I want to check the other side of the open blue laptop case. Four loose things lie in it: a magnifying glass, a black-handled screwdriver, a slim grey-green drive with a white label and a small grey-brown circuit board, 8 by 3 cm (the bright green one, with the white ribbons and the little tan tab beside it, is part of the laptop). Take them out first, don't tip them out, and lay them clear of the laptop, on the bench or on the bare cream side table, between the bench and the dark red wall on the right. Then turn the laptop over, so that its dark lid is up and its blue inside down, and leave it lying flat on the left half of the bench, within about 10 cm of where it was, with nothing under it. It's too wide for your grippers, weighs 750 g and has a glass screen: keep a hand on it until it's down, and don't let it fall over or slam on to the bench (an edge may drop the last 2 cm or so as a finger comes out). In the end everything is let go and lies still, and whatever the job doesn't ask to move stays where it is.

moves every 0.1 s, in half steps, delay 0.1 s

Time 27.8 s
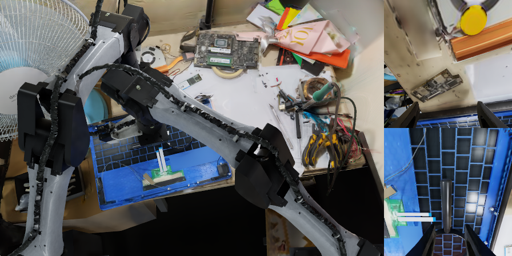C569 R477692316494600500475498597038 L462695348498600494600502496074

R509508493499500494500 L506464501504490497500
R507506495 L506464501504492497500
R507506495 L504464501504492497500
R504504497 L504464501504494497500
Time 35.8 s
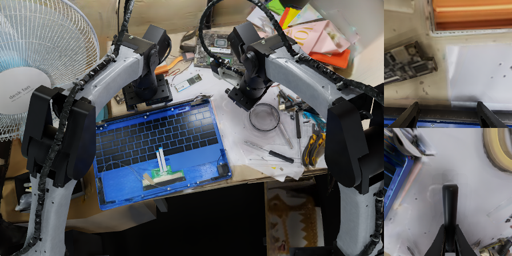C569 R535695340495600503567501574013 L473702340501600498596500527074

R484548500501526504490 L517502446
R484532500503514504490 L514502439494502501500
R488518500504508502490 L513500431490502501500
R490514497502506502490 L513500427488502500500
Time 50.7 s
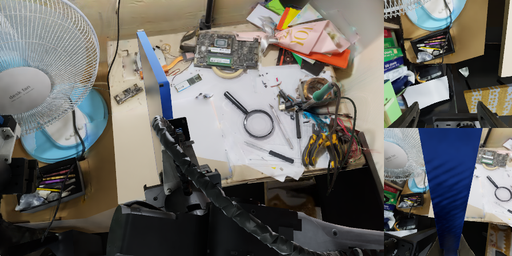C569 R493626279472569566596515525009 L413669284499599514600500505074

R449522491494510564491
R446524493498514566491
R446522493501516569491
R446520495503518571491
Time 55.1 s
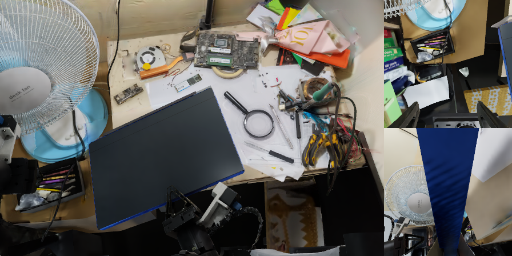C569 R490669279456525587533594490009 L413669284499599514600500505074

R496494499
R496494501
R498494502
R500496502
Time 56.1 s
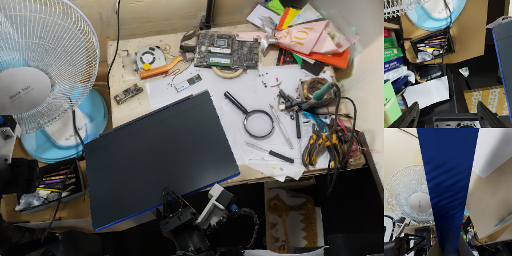C569 R487673279455524586528595488009 L413669284499599514600500505074

R524578505503512523491
R521564507503512521491
R517550508504512519491
R521556507503510510491
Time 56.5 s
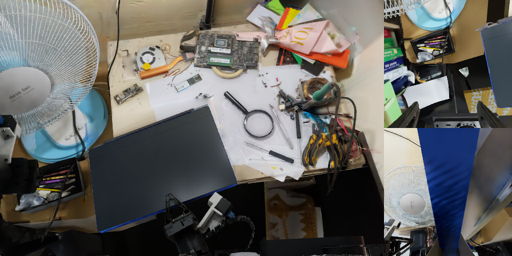C569 R487688279456521587520597487009 L413669284499599514600500505074

R524562505504506502491
R524568505503504494491
R526570505504502486491
R528574504503500480491
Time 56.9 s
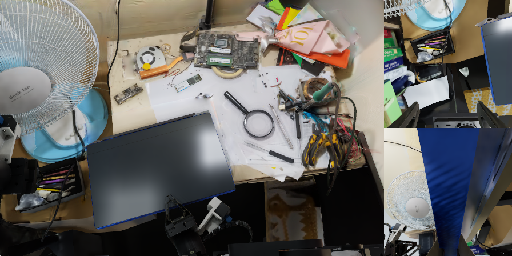C569 R487693279457515589506599487009 L413669284499599514600500505074

R530570504501498474491
R532572502500496472491
R532568502498496471514
R532568500498494471505
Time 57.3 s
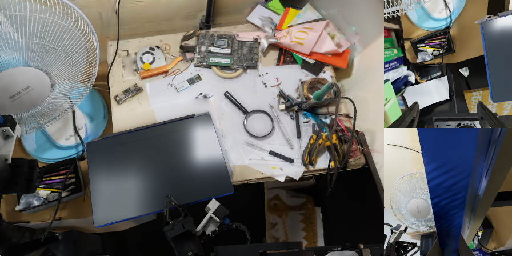C569 R486695279458511590504599489011 L413669284499599514600500505074

R532564500496494471515
R528554500495494473507
R526550499497494473528
R526550499497492473522
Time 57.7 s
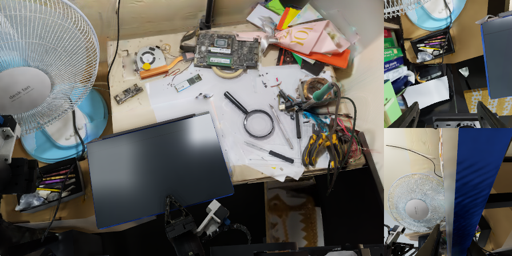C569 R487697279459512590505599489031 L413669284499599514600500505074

R530546486498492469524
R532534474500492470513
R530522453503488460507
R530510439508484455500
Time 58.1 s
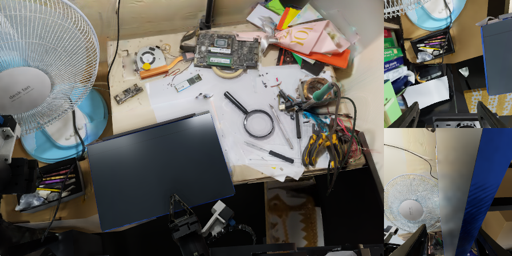C569 R490701278459515590512599489059 L413669284499599514600500505074

R524504453507486461500
R527504461507488459500
R532508470508490457500
R532506468506490454500
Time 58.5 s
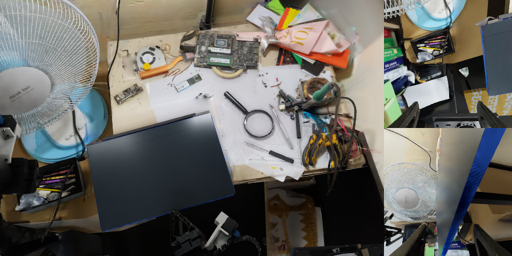C569 R492699270455518588525597493059 L413669284499599514600500505074

R528508471505490460500
R529498475506488452500
R531486478509486445500
R528488483508488453500
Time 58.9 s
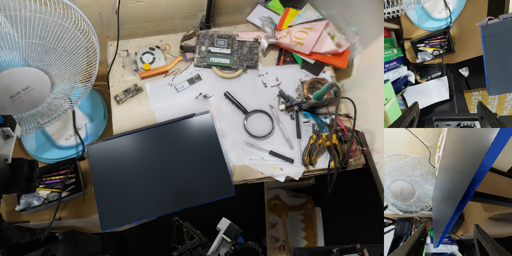C569 R494695265454522586538592497059 L413669284499599514600500505074

R525504491505490462500
R524524499504494466500
R522528499504494470500
R518524498503494474500
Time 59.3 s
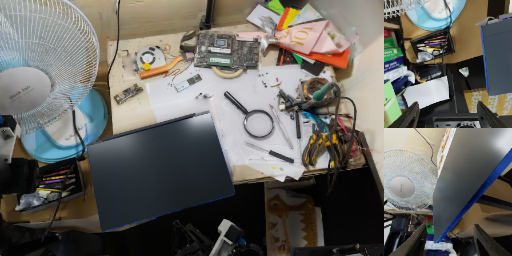C569 R495693264454523586543590499059 L413669284499599514600500505074

R516522498503494476500
R514520498501494478500
R510516497500494484500
R504510497499496490500
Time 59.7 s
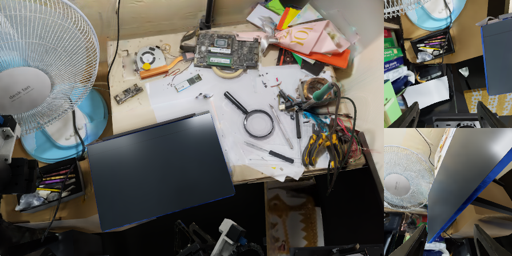C569 R497695264455526585550587501059 L413669284499599514600500505074

R500504498
hold
R496498499
R498496500
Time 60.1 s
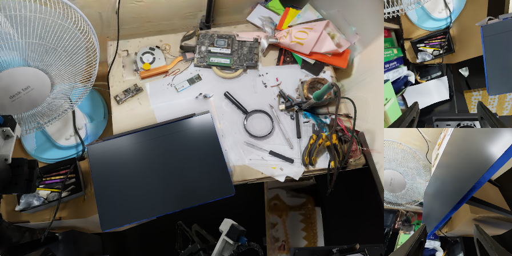C569 R497696264454528585554584501059 L413669284499599514600500505074

R498496500
R498496500
R498496500
R498496500
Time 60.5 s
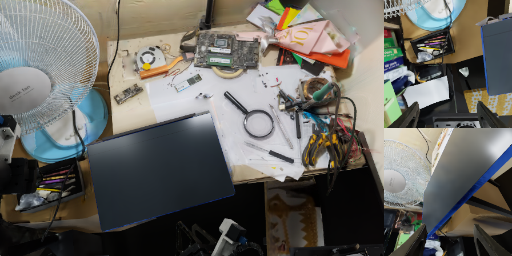C569 R497696264454528585554584501059 L413669284499599514600500505074

R498496500
R498496500
R498496500
hold
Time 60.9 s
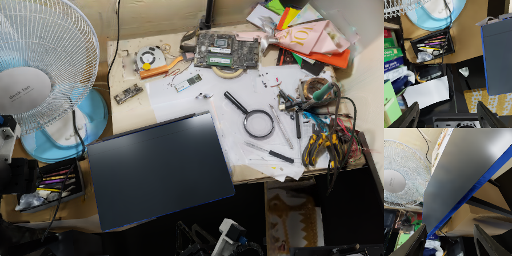C569 R497696264454528585554584501059 L413669284499599514600500505074

hold
hold
hold
hold
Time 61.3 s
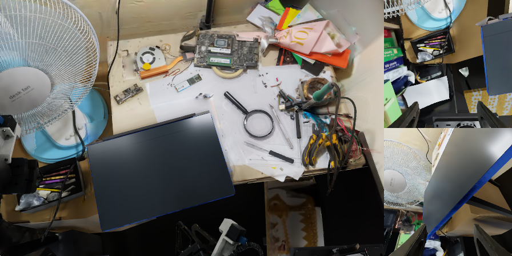C569 R497696264454528585554584501059 L413669284499599514600500505074

done
